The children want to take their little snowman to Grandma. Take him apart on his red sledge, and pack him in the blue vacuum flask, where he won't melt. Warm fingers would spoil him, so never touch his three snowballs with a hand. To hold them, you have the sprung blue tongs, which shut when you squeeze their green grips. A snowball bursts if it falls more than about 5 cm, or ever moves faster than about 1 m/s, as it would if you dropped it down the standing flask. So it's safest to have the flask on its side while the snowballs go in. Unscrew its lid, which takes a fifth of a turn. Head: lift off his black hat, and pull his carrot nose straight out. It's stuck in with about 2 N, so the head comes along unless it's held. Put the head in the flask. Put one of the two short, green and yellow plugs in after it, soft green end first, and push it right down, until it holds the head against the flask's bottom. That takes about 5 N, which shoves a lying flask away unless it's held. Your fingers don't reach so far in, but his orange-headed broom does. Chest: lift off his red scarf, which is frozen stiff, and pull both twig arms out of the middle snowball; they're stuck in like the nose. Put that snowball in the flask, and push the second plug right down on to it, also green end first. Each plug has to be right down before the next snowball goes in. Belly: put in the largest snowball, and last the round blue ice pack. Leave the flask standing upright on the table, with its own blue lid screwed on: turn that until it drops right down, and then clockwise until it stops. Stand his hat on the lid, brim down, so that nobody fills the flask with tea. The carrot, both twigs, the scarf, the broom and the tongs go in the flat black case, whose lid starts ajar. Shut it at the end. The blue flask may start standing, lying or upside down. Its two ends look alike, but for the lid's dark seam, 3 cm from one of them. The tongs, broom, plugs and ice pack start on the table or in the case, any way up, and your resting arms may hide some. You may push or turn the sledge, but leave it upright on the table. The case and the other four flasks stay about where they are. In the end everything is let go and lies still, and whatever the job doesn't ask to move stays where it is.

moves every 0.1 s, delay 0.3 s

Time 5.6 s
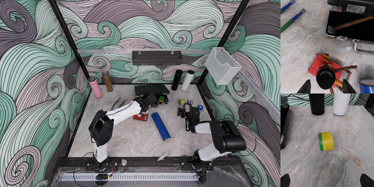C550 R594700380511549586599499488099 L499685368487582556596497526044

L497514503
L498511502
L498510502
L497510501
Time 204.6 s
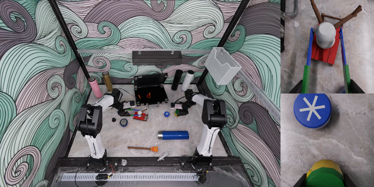C550 R579715377471596506513498599050 L479700368561580501503498400060

R498499498
R498499498
R498499498
R498499498501499501521
R498499498501499501521
R498498497500499501515
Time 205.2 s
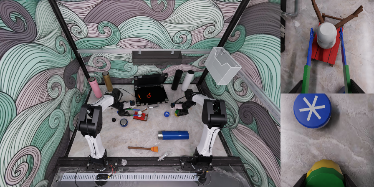C550 R579715377471596506513498599050 L479700368560580501504499400060

R499495499
R499494499
R499494499
R501474498
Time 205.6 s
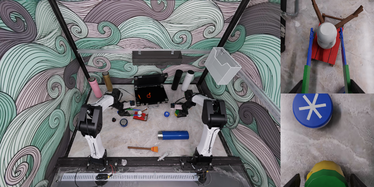C550 R579717376471596506513498599070 L479700368560580501504499400060

R503454497
R504448497501496495500
R503452496502493490500
R503477494502491486500
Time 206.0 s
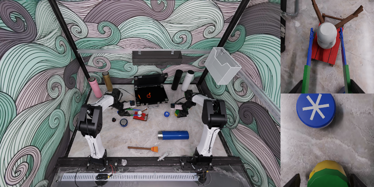C550 R579713376471596504511499599070 L479700368560580501504499400060

R501498494502490483500
R501507495502490482500
R502508496502490481500
R503505500505489479500
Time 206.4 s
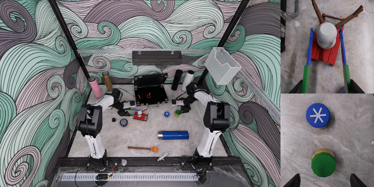C550 R579702377479597508504493600070 L479700368560580501504499400060

R504502502507487477500
R505501502507487475500
R506500503508487475500
R507499504508487474500
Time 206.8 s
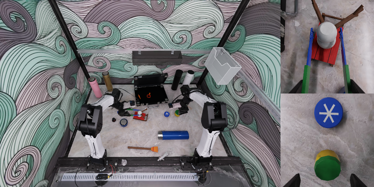C550 R577705374495600507490492599070 L479700368560580501504498400060

R507499504509487474500
R507498505509486474500
R506497506509486474500
R507496507509487475500
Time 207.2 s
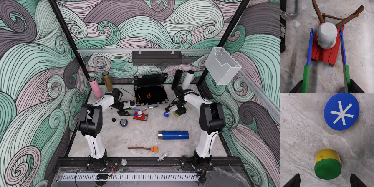C550 R576707374516598513473491596070 L479700369560580501504498400060

R507495507509488476500
R507495506508491480500
R507494507508493483500
R507493507507496488500
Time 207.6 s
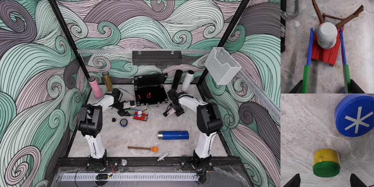C550 R575708373533592522457494590070 L479700369560580501504498400060

R507494506506498492500
R506494505504499494500
R505494504504499496500
R504494503503499496500
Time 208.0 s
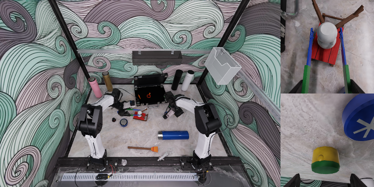C550 R575708373541587527451496587070 L479700369560580501504498400060

R503494503503499497500
R503495502503500497500
R501497502
hold
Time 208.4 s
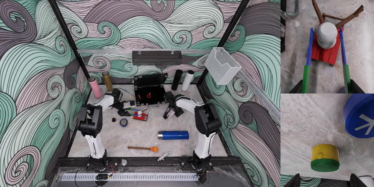C550 R576708374543586529450496587070 L479700369560580501504498400060

hold
hold
hold
R505509501
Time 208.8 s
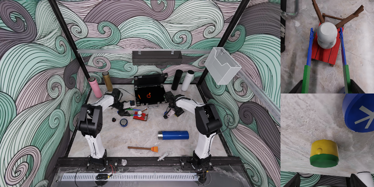C550 R577707375544584531450495586070 L479700369560580501504498400060

R510516503
R511516503
R510517504
R508517506
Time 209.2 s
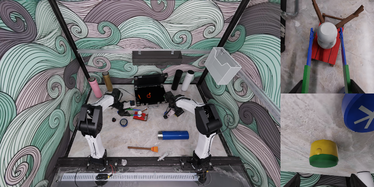C550 R577708374544584531449494586070 L479700369560580501504498400060

R508519504
R507520503
R506519502497501499500
R506519501497501499500
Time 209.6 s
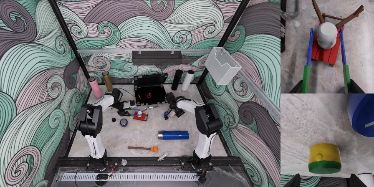C550 R579710376544584533450492586070 L479700369560580501504498400060

R506519501497501500500
R507519501497501500500
R508519501497500499500
R506517500496500499500
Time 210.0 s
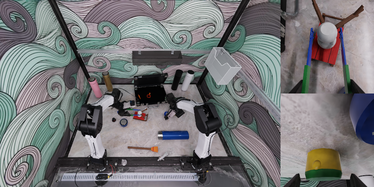C550 R579713376544583533450492586070 L479700369560580501504498400060

R505515499496500500500
R504512499497500500500
R504511499497500500500
R504511498497500500500
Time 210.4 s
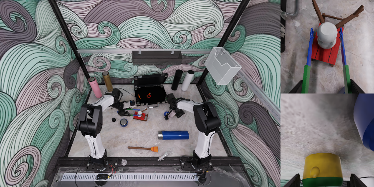C550 R580715377544583533450492586070 L479700369560580501504498400060

R504511497496501500500
R503510497496501500500
R501508498
R500503499
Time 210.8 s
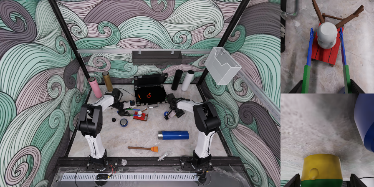C550 R581716377544583533450493586070 L479700369560580501504498400060

hold
hold
hold
R499498500
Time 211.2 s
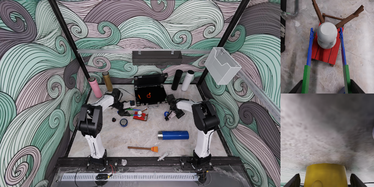C550 R582718377545584530450495587070 L479700369560580501504498400060

R499498501
R499498501
R499498502
R499498502
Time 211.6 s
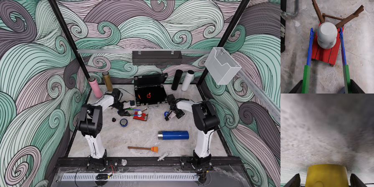C550 R582718376544585530450496587070 L479700369560580501504498400060

R499499501
hold
hold
hold
